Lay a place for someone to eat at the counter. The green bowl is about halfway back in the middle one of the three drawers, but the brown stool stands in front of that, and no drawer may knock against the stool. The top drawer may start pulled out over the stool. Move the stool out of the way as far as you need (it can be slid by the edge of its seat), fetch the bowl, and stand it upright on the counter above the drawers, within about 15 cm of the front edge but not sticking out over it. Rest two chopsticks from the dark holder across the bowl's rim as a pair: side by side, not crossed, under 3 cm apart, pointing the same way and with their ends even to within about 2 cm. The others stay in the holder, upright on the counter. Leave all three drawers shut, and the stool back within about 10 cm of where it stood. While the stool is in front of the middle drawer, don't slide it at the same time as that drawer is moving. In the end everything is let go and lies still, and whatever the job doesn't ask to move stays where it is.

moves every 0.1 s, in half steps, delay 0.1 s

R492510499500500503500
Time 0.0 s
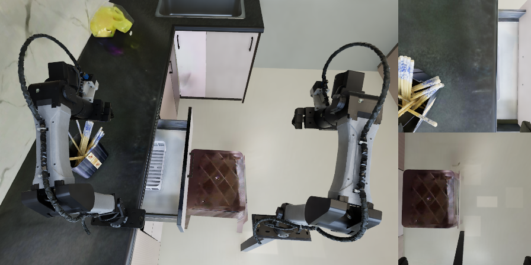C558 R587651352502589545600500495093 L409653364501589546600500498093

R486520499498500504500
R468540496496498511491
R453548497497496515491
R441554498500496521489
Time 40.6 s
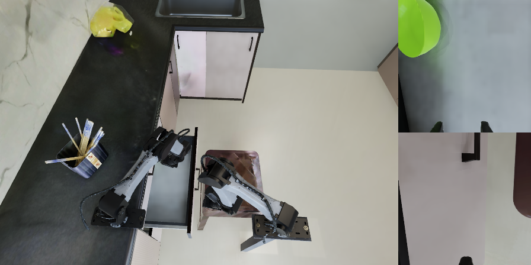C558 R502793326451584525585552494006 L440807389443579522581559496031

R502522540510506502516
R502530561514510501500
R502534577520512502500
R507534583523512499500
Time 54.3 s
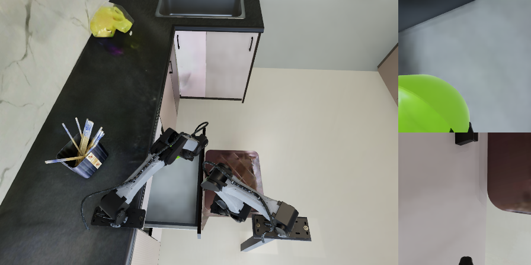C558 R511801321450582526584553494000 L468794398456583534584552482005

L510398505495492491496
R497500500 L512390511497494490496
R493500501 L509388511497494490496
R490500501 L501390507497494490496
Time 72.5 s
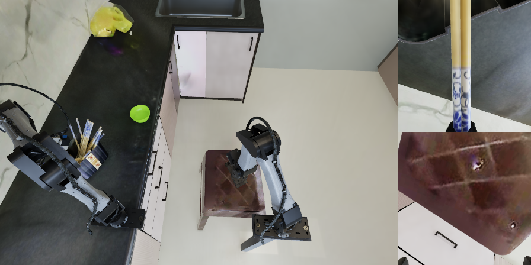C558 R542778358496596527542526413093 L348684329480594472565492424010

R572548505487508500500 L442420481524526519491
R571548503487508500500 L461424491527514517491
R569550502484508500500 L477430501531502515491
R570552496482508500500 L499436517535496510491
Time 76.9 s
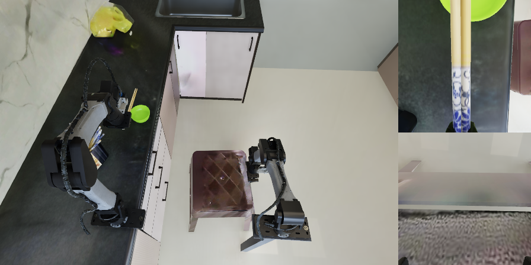C558 R575833379503600502503502400093 L417696382499595530600502496010

R467508470490498506500 L521530574517500496491
R471508469490498506500 L522532576519500495491
R474508469491498508500 L521544574517500496491
R476508471491498508500 L520550567516500497491
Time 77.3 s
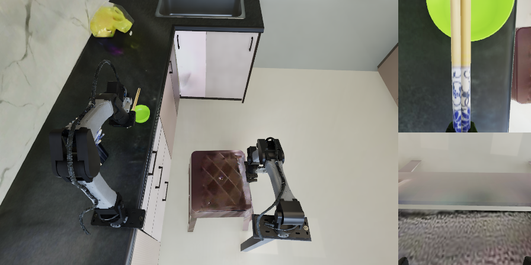C558 R574833379503600502503502400093 L419703388500595531600501497010

R474508469490498506500 L515530555516500497491
R476508471490498506500 L512518548517502499491
R480508473491498508500 L508514543517502499491
R488506476492498506500 L507516536514502498491
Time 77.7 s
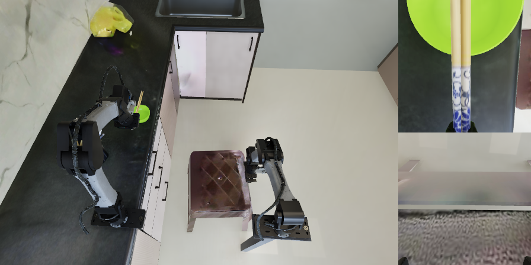C558 R572833378502600501502501400093 L420711391501595531600500497010

R495506478493498504500 L507518530513502500491
R499506480494498502500 L507514530513502500491
R500506482494498502500 L507510530513502500491
R500506482 L506508532511502501491
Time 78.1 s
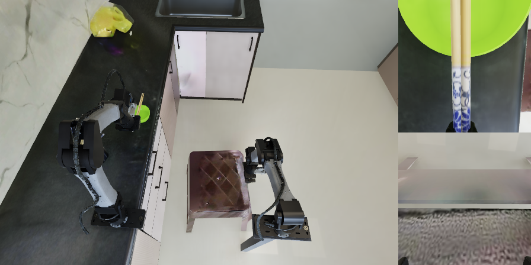C558 R570833377500600500502500400093 L420715391501595531600500497010

R501506483 L506508529510502499491
R501506486 L505508525508502501491
R502506487 L505508522507502499491
R505504490 L505506519507502499491
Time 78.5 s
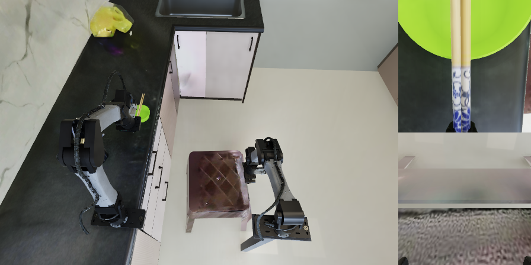C558 R570833376499600498503498400093 L420717392501595532600500497010

R505504493 L505504519506502500491
R504502499 L505504519506502500491
R504500502 L506502516
R504498505 L506502516
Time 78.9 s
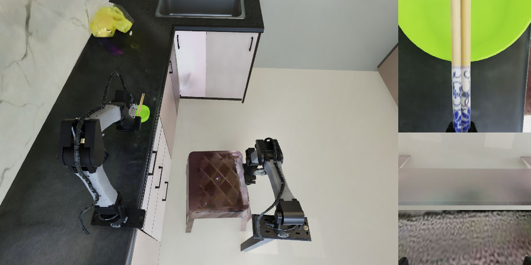C558 R570834375498600497504497400093 L420717392501595533600500497010

R505498506 L504502515
R505498506 L502500512
R504498505 L501500507
R504498505 L501498504
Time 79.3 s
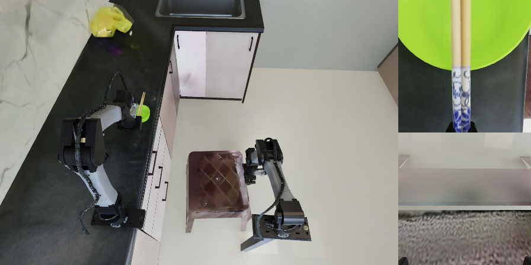C558 R570834375498600497504497400093 L421718394501594534600500497010

R504498505
R504498505
R502498506
R502498506
R501498507
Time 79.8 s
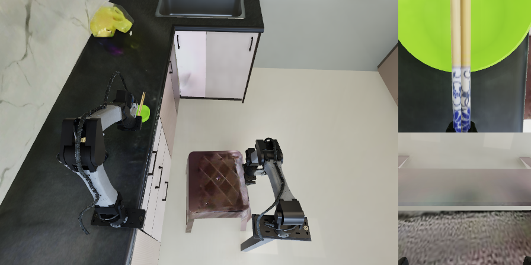C558 R570834374498600496504496400093 L421718394501594534600500497010

R502498509
R502498509
R501498507
R502498509
R502498509
R501498507
R501498507
R501498507
R501498507
R501498507
R501498507
R501498507 L498498501500500500514
R501498507 L498498501500500500510
R501498504 L498498501502500499508
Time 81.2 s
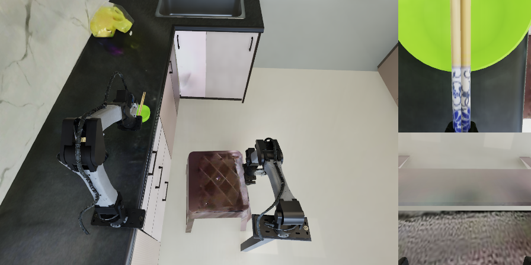C558 R570834374498600497504497400093 L421718394501594534600500496016

R501498504 L498498504
R501498504 L500498506
L500498506
R510490502 L500486503
R517482501 L500474500
R534462500 L502444496
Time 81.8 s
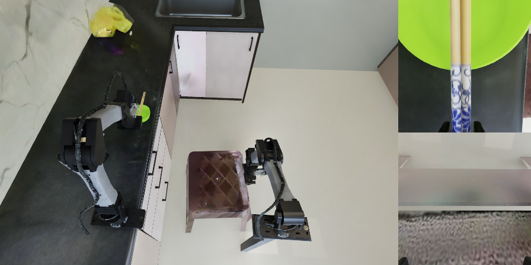C558 R570834374498600497504497400093 L421718393501594533600500496020

R545438509 L501416492
R552410527507498499500 L501382489504500499510
R549392545512496498500 L500364484503500500510
R532376544513494500500 L501358476500500500520
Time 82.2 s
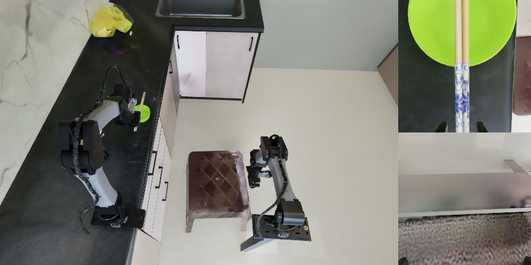C558 R575828368498600492502492400093 L421707394501594535600500496026

R520372536512494498500 L499362467494500500515
R514388522509496498500 L499400462492500499514
R512410521507496499500 L498436460490500501507
R513432518507498499500 L501468460490500501500
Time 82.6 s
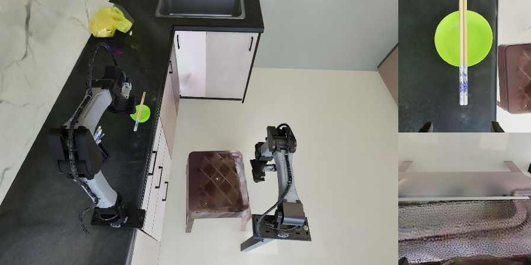C558 R577810371499600495503495400093 L421687395501593538600500496048

R512446511 L500478469492500499500
R511452509 L499472480
R510460515 L498472488
R510462518 L499476490
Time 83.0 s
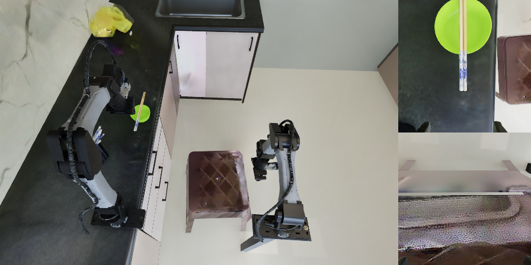C558 R578803370499600496503496400093 L421684392501594534600500496050

R511462517 L501482489
R512462514 L501484492
R512460514 L502484493
R510460515 L500484494
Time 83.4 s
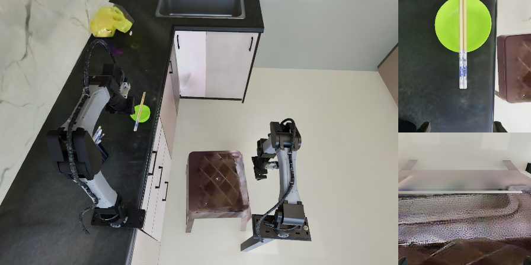C558 R578801371499600496503496400093 L421684391501595533600500496050

R510466512 L502484496
R509474511 L500484497
R509478508 L502488499
R509480508 L502496499
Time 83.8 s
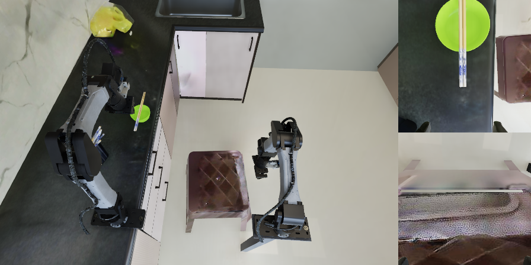C558 R578799371499600497503497400093 L421682391501594534600500496050

R509480511
R509480511 L500504500
R508482509
R505488506
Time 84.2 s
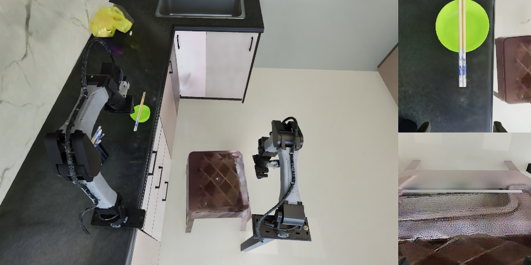C558 R579797372499600498503498400093 L421682391502594534600500496050

R501496502
hold
R499502496
hold
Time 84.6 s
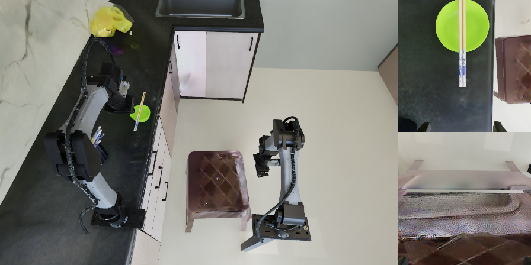C558 R579796372499600498504498400093 L421682391502594534600500496050

hold
hold
hold
hold
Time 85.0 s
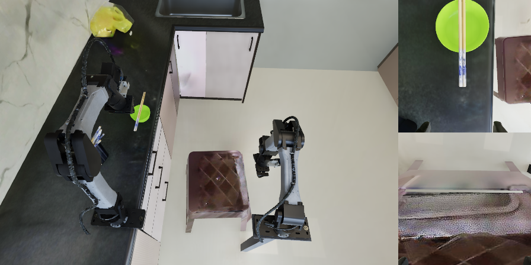C558 R579796372499600498504498400093 L421682391502594534600500496050

hold
hold
hold
hold
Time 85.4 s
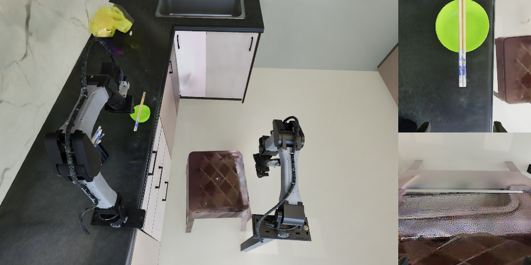C558 R579796372499600498504498400093 L421682391502594534600500496050

hold
hold
hold
hold
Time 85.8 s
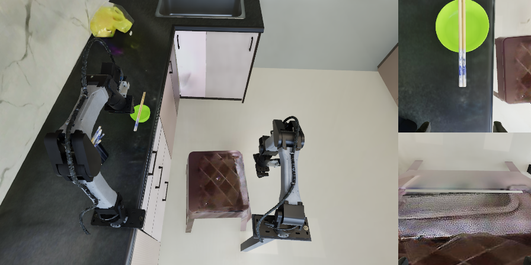C558 R579796372499600498504498400093 L421682391502594534600500496050

done
